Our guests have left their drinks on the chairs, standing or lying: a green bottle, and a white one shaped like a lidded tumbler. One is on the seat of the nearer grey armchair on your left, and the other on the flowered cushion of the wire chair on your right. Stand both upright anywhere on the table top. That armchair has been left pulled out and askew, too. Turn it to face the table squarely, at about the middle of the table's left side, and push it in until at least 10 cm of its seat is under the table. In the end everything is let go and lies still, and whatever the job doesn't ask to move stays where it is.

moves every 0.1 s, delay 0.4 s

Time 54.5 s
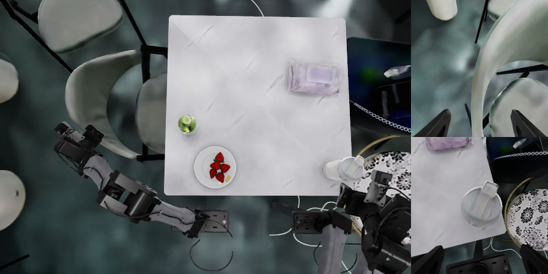C583 R614729245514582556597499477091 L383782292463574556568481570073

L485490477497496503500
L484489477497496503500
L483489477497495503500
L483489477497495503500
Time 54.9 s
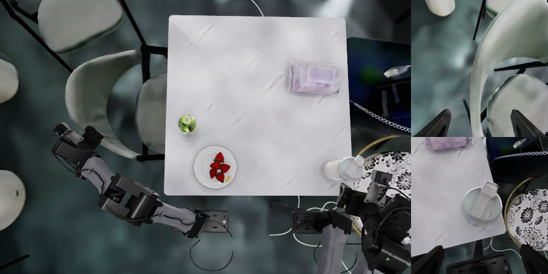C583 R614729245514582556597499477091 L385779290467576556569478570073

L483489477497495503500
L483489477497495503500
L483489477497495503500
L483489477497495504500
L484489480497496504500
L488489486498497504500
L492491492498498503500
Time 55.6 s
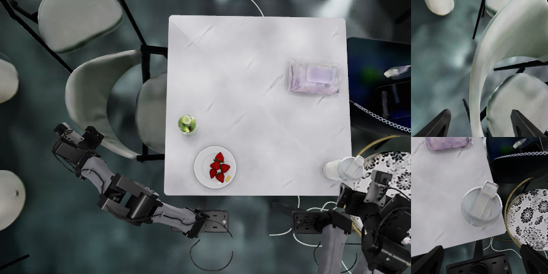C583 R614729245514582556597499477091 L385779290468577556569478569073

L493492492498498503500
L493492493498498503500
L492492493498498503500
L492492493498498503500
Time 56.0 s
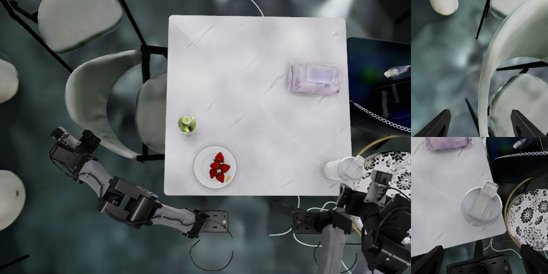C583 R614729245514582556597499477091 L383779287466577555567479571073

L492491493498498503500
L493492492498498503500
L493493492498498503500
L493493492498498503500
L493493492498497503500
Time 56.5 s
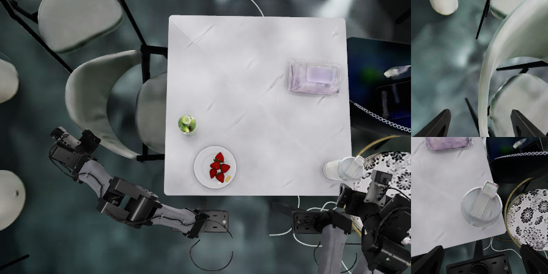C583 R614729245514582556597499477091 L383778287466577554567479571073

L493493492498497503500
L493493492498497503500
L493493492498497503500
L493493492498497503500
L493494493498498503500
L495497493498498502500
L496500494
L498501496
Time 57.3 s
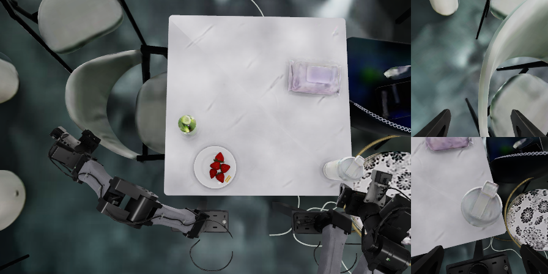C583 R614729245514582556597499477091 L383778287466577554567479571073

L498501497
L498501497
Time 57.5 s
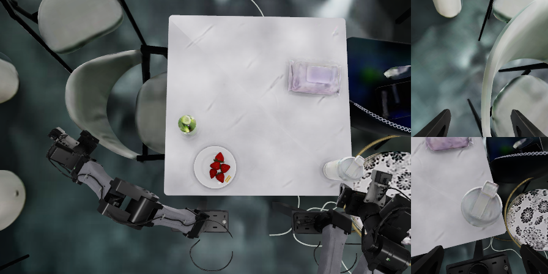C583 R614729245514582556597499477091 L382776285464577553567481572073

done
